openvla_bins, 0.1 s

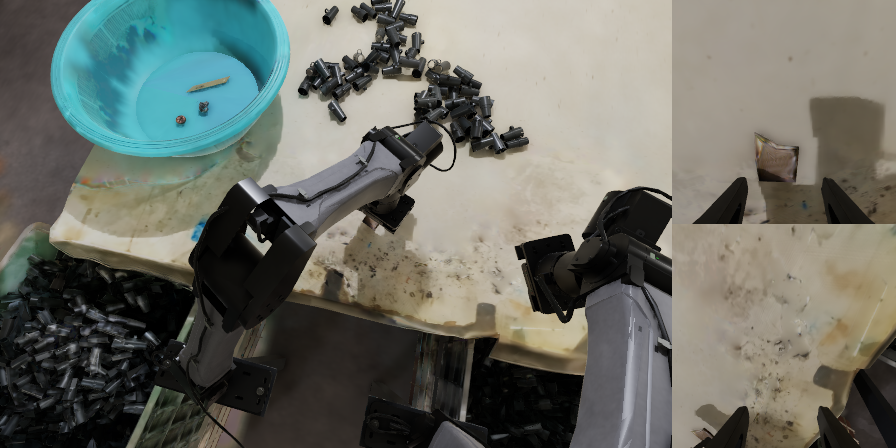R 318 80 578, 14 13 98, 21 97 -15, 50. L 84 -18 714, 3 29 96, 80 56 -20, 55. Camera 700, 0 -33 -94

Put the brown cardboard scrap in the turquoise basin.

128 128 128 128 128 128 142 128 128 128 128 128 128 154
